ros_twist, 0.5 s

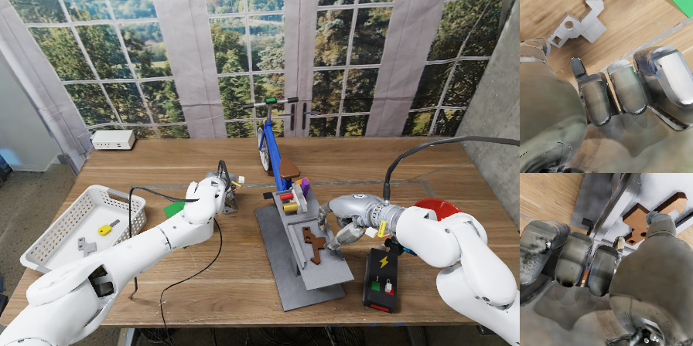R 456 -92 220, -3 25 -97, -99 -12 0, 38, tips -40 -141 239, -37 -190 240, -11 -149 138, 9 -149 135, 27 -154 126. L 689 159 41, 1 0 -100, 94 33 1, 30, tips -54 147 233, -52 185 232, -27 152 133, -6 155 129, 17 164 122. Camera 30 38 850, 70 4 -71, 5 -100 0

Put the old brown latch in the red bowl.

right_twist: {linear: {x: 0.001, y: 0.004, z: -0.026}, angular: {x: 0.00, y: 0.00, z: 0.00}}
right_gripper: {position: 0.041}
right_thumb: {thumb_x: 0.000, thumb_y: 0.000, thumb_z: 0.000}
right_index: {index_x: 0.000, index_y: 0.000, index_z: 0.000}
right_middle: {middle_x: 0.000, middle_y: 0.000, middle_z: 0.000}
right_ring: {ring_x: 0.000, ring_y: 0.000, ring_z: 0.000}
right_little: {little_x: 0.000, little_y: 0.000, little_z: 0.000}
left_twist: {linear: {x: 0.000, y: 0.000, z: 0.000}, angular: {x: 0.00, y: 0.00, z: 0.00}}
left_gripper: {position: 0.033}
left_thumb: {thumb_x: 0.000, thumb_y: 0.000, thumb_z: 0.000}
left_index: {index_x: 0.000, index_y: 0.000, index_z: 0.000}
left_middle: {middle_x: 0.000, middle_y: 0.000, middle_z: 0.000}
left_ring: {ring_x: 0.000, ring_y: 0.000, ring_z: 0.000}
left_little: {little_x: 0.000, little_y: 0.000, little_z: 0.000}
